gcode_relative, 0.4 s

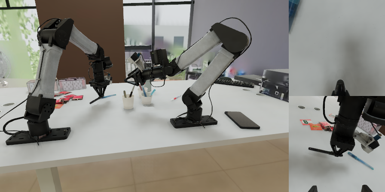R 214 -44 173, 49 84 -24, 86 -43 29, 52. L 325 108 53, 5 -3 -100, -52 -86 0, 8. Camera -580 22 329, 94 -18 -31, -18 -98 0

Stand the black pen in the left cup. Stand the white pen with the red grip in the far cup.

T1 G91 G1 X8.6 Y-17.8 Z4.0 A1.6 B4.0 C-9.9 S52.2
T2 G91 G1 X-17.8 Y-14.9 Z36.7 A-3.5 B-8.6 C-0.7 S0.0
